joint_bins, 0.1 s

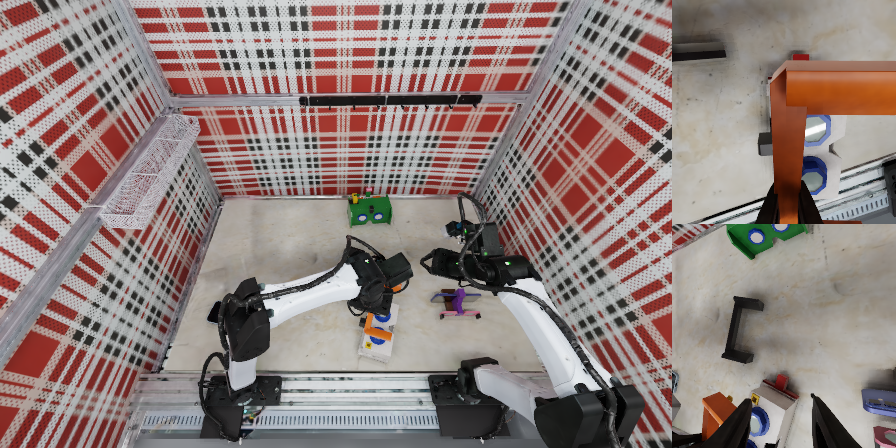R joints 8 62 59 -50 -18 20, 279 -213 215, 51 37 -77, 2 -90 -43, 39. L joints -64 107 95 -67 -4 -46, 184 -49 148, 14 -15 -98, -31 -94 10, 14. Camera -122 51 885, 63 0 -77, 0 -100 0

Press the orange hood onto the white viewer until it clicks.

128 128 128 128 128 128 103 128 135 132 130 129 128 1
